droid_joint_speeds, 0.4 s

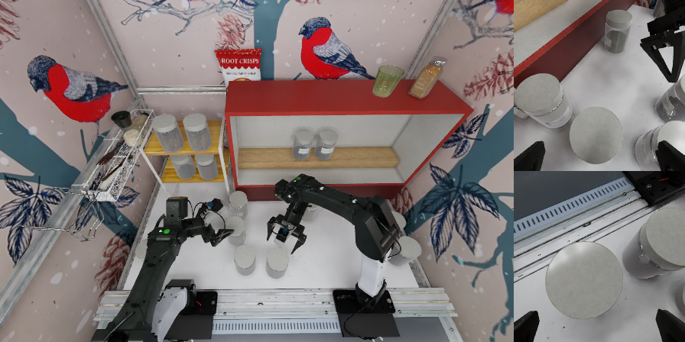R joints 41 110 86 -81 -42 -116, 160 -20 145, -58 38 -72, 51 86 4, 91. L joints -1 51 37 -36 48 40, 226 179 193, 43 -74 -51, -86 -51 1, 92. Camera -123 66 883, 65 0 -76, -1 -100 0

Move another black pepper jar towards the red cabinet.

[0.01, 0.00, 0.00, 0.01, 0.00, 0.02, 0.00, 0.00, 0.00, 0.00, 0.00, 0.00, 0.00, 0.00]
